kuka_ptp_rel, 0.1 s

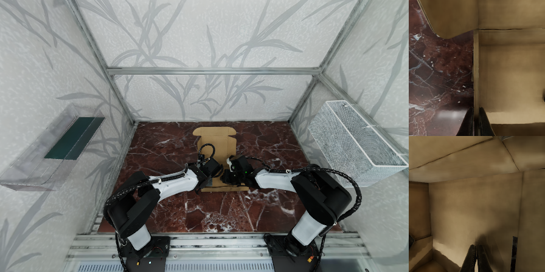R joints 35 102 45 3 -16 44, 297 -40 16, 29 54 -79, 2 -83 -56, 0. L joints -47 100 58 -29 -20 -45, 287 72 47, 45 1 -89, 0 -100 -1, 7. Camera -49 60 798, 64 0 -77, -1 -100 0

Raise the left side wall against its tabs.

L: GRIP(6.7)
